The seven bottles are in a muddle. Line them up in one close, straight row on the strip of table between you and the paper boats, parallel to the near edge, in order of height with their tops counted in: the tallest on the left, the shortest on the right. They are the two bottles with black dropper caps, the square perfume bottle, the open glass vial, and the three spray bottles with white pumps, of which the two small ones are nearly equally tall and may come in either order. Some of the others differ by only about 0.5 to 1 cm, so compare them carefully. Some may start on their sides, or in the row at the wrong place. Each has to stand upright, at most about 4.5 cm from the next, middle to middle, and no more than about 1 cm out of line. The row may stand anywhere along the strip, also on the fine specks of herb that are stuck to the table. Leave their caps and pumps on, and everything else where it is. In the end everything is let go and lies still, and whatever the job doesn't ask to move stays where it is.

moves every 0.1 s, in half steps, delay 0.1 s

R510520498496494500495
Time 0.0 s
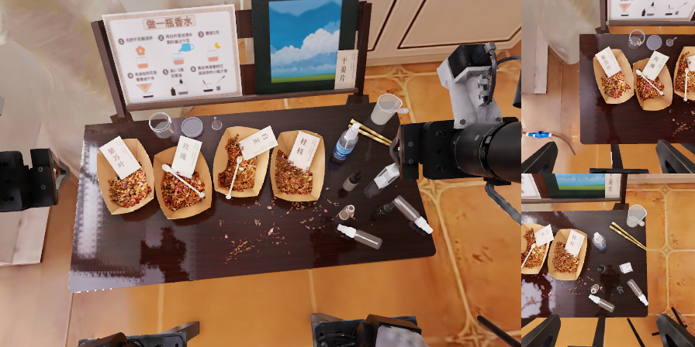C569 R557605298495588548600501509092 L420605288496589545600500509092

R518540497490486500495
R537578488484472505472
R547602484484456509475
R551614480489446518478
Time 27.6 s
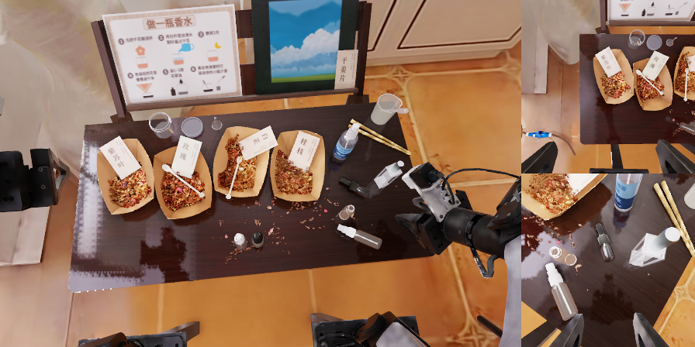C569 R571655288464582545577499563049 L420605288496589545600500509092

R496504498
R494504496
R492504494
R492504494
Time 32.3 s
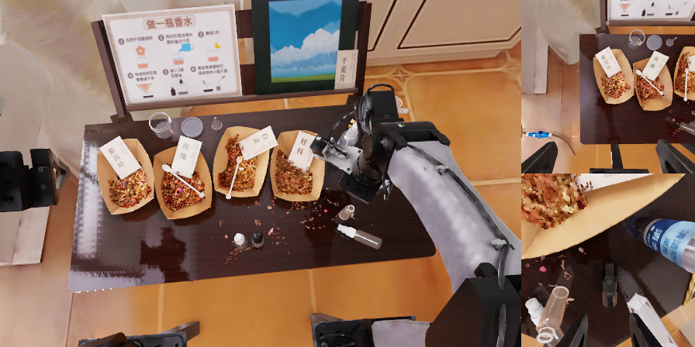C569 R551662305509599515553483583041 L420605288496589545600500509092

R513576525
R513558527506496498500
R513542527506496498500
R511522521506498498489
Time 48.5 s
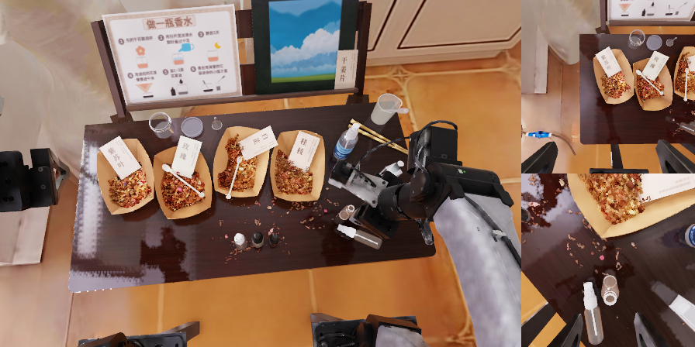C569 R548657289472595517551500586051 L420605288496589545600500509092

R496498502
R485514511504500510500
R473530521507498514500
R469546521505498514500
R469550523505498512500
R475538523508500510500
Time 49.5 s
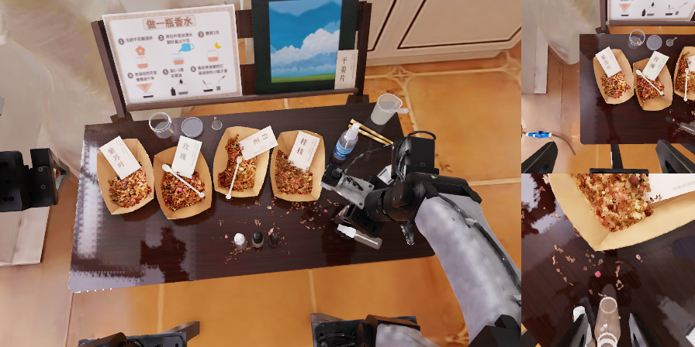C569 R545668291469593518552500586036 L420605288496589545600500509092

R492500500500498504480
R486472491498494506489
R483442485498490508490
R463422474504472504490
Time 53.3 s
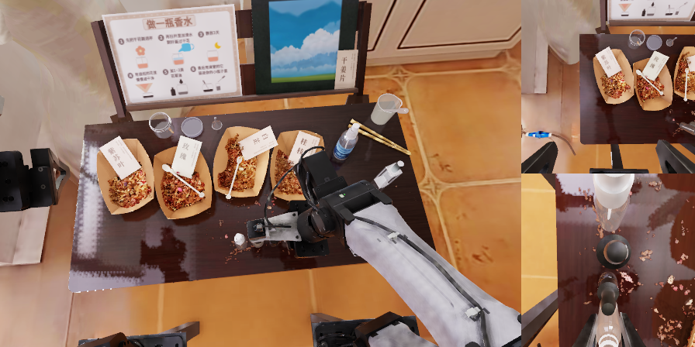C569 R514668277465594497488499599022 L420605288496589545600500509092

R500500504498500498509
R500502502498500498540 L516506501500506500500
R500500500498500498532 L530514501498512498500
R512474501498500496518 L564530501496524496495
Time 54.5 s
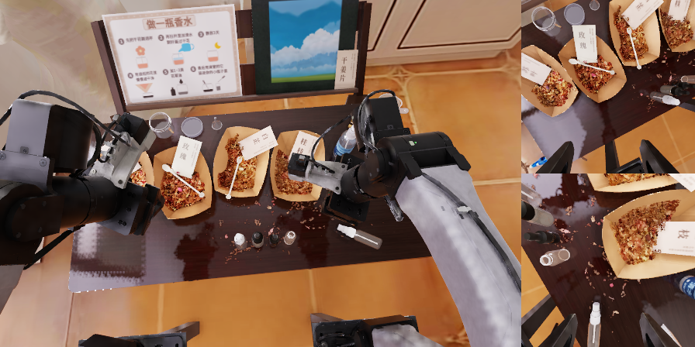C569 R535648294477597510537499593059 L455624286520593532591494460060

R648452557475584479500 L641562524505558484500
R636456548477574481500 L645562523507560482500
R624462540479566485500 L649560517509564480500
R597488518479552487500 L652556509511568478500
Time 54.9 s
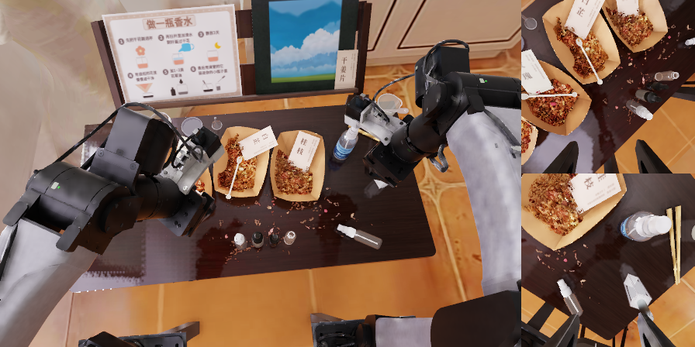C569 R557640308490599512572499569056 L476634288533591523576489436054

R576510505480542491500 L654552507511570476500
R547532488482526493500 L656548501511574472500
R529540487486516495500 L658544497511576470500
R519530489490508498500 L660536495514582467500
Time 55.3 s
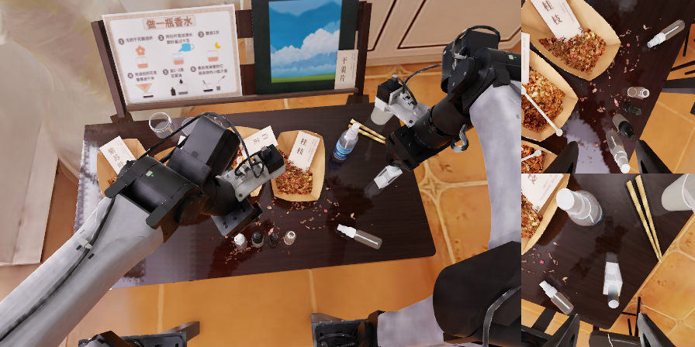C569 R567642311495600508584500554056 L501646288548587508545484412054

R514522491492506498500 L666524494516584461500
R516512495494504498500 L670514496520588453500
R516512495494504498500 L671512492522590449500
R514512493494504498500 L661520485522588447500
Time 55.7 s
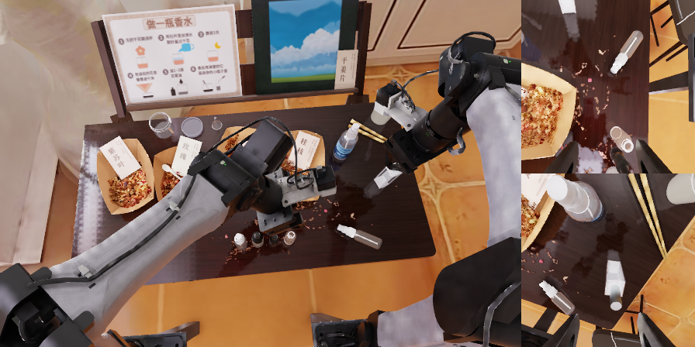C569 R567643310495600507585501553056 L521653287558581493511483402054

R514512493494504498500 L651526479521584445500
R514512493492504498500 L623532474516568453500
R514510493492504498500 L601534473514554459500
R514510493494504498500 L573526475509536468500
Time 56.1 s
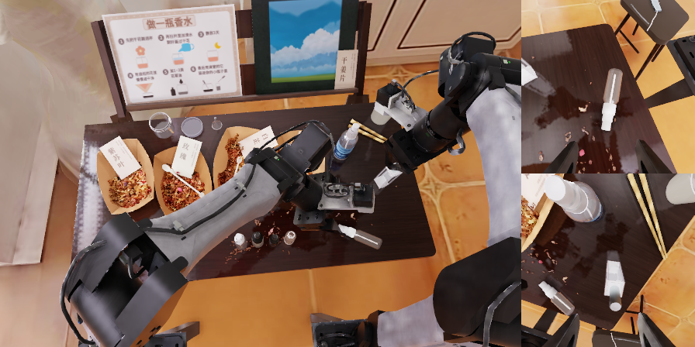C569 R567643310495600507585500553056 L541661285567570475474492404054

R514510493494502498500 L555520480507524476500
R514510493494502498500 L539506490505516482500
R514510493494502498500 L528498493503512486500
R514510493494502498500 L522498493501510488500
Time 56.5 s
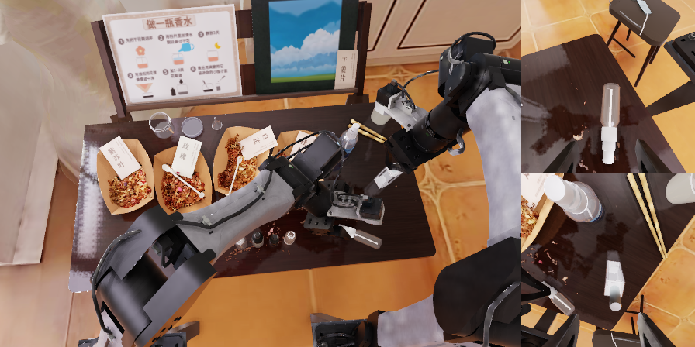C569 R567643310495600507585500553056 L547664283570566472465497407054

R514510493494502498500 L518498491498510490500
R514510491492502498500 L516500491498508492500
R514510491492502498500 L517502489498508492500
R512510493494502498500 L514502491498508492500
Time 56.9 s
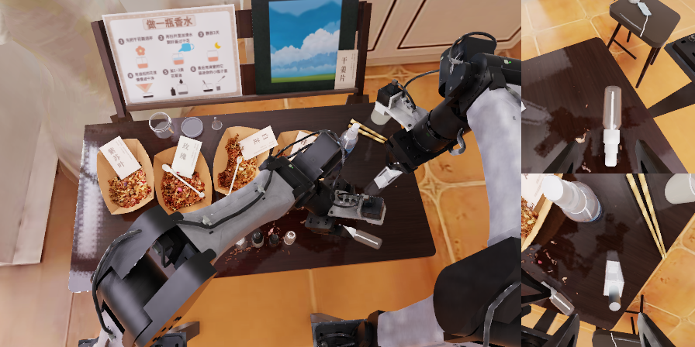C569 R567644311495600507585500552056 L548664284571565472464499407054

R510510494494502498500 L515502489498508494500
R510508494494502498500 L513504489496508494500
R510508494494502498500 L513504489496508494500
R510508494494502498500 L513504489496508494500
R510510496 L513504489496508494500
R508508496 L513504489496508494500
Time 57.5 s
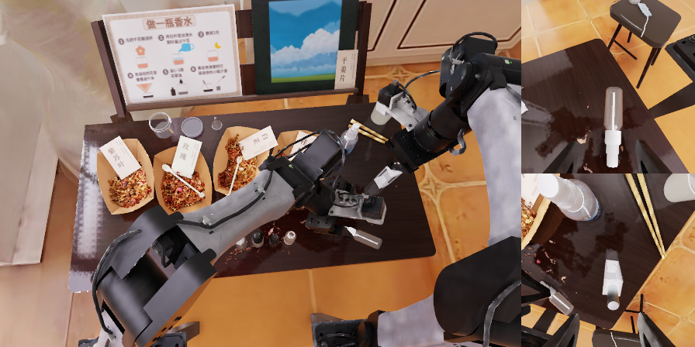C569 R568644310496600507585500552056 L548664284571564472464499407054

R508508496 L512504491498508496500
R508508494 L510500492500506496500
R508508496 L506496496
R508508496 L502496498
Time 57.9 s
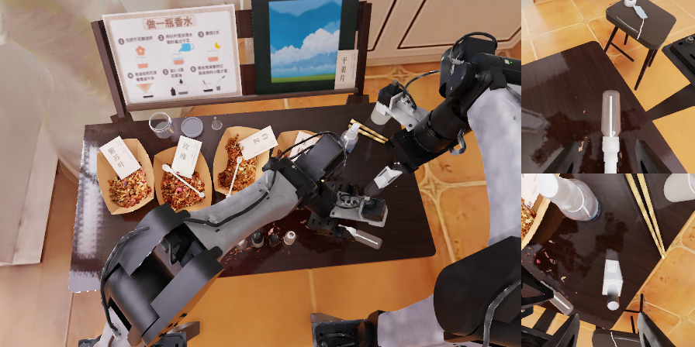C569 R568644310496600507585500552056 L550665283571563469461498408054

R508508496 L502496500
R508508496
R508508496
R508506496
R506504496
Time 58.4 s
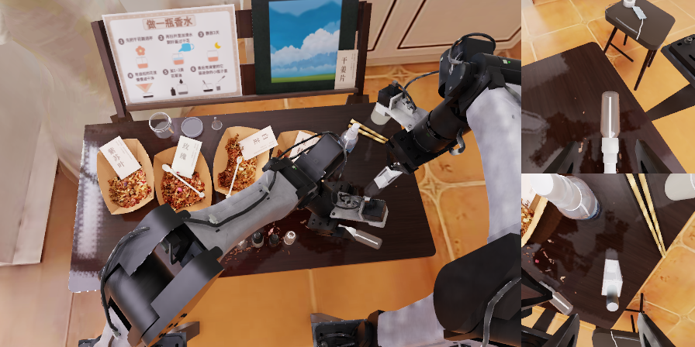C569 R568644310496600506585500552056 L550664282571563469461499408054

R504500496
R502498496
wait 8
L508524496502498502500
L516546493504496504500
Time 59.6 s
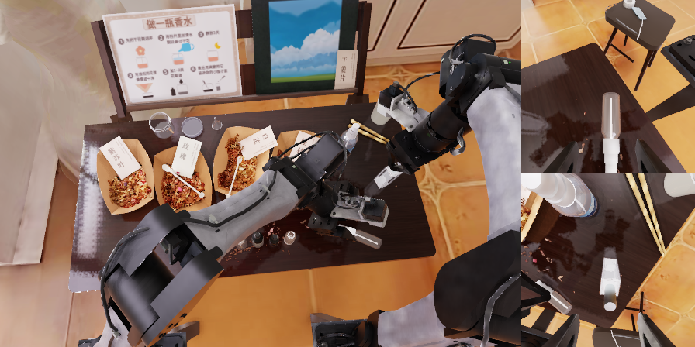C569 R569645310497600505586500551056 L550664283571563469460499408054

L525562487504496504500
L523576485502494508500
L514570491498492508500
L506560496498490508500
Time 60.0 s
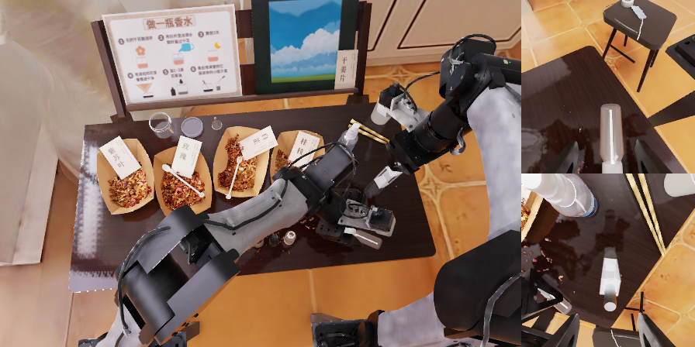C569 R569645310497600505586500551056 L555669280572562468458502409054

L498542502498490508479
L492530504498490508479
L490524502498492508470
L490522498496494508480
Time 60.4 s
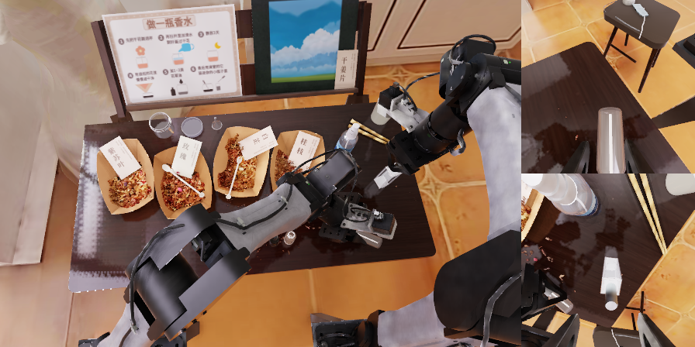C569 R569645310497600504586501551056 L557672280572562469458503409029

L478496505491488514489
L467470513489484518490
L440444533471462525491
L416416552456442532491
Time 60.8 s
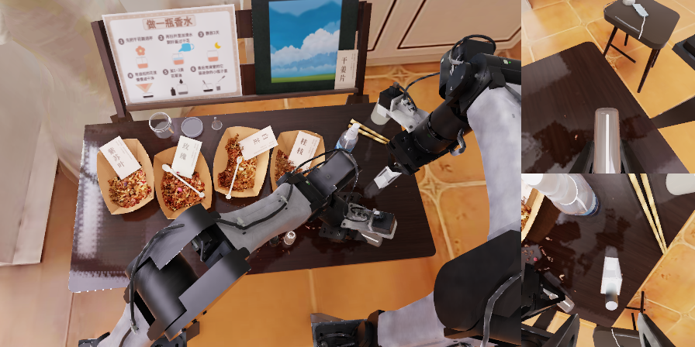C569 R569645310497600504586501551056 L556672279571562468459499409024

L391402569442422535490
L374400576434412535490
L371414562428408535490
L372434542422408534490
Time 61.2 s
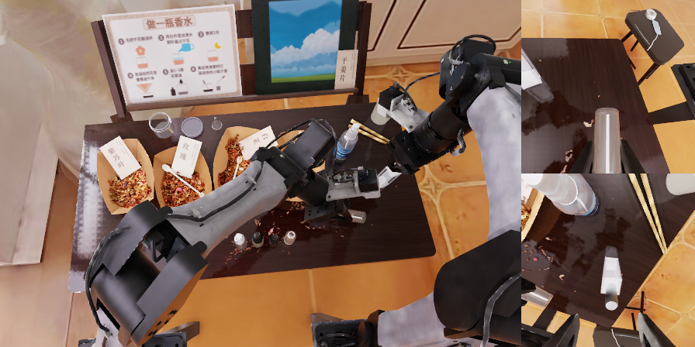C569 R569645310497600504586501551056 L544660291573564476491474404024

L371452522416408532490
L371460514415406530490
L370468506415404528490
L372472500415404524490
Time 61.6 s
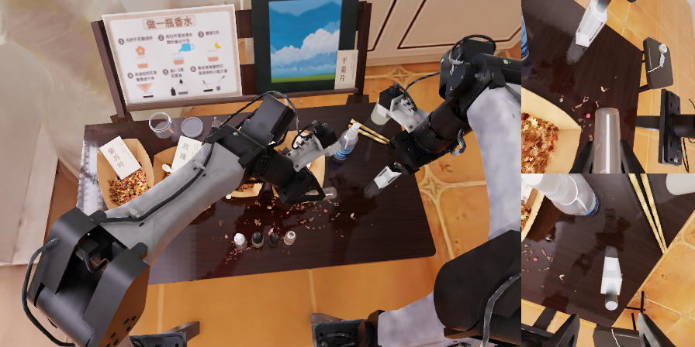C569 R569645310497600504586501551056 L525651298574565485538441429024

L374480490415402522490
L377488482415402522490
L381494473415400520490
L383500467415400518490
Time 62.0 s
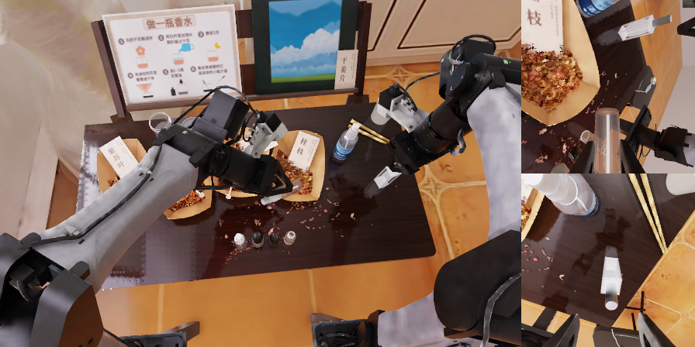C569 R569645310497600504586501551056 L508648298574566493564426478024

L386504459415400516490
L388506455417398516490
L392510445417398514490
L397514437417398512490
